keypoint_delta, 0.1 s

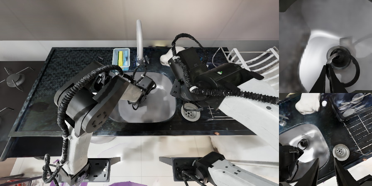R 179 403 219, 22 87 45, 91 -1 -42, 37. L -30 631 314, -16 86 48, 94 -1 33, 9. Camera 559, 0 89 46, 100 -1 0

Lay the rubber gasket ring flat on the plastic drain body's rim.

R500500500496501501504501498 L502518520491496506500496509
